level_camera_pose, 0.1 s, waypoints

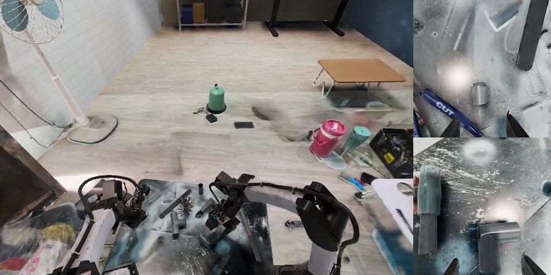R 29 777 238, -51 71 -49, -69 1 72, 54. L -269 787 307, 20 93 32, 86 -1 -51, 39. Camera 848, 0 73 68, 100 0 0
R507694310449571451431501572054 L433697327520593532586499449039

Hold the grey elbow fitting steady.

R507696309449571451431500573053 L433697327519593532586500449039
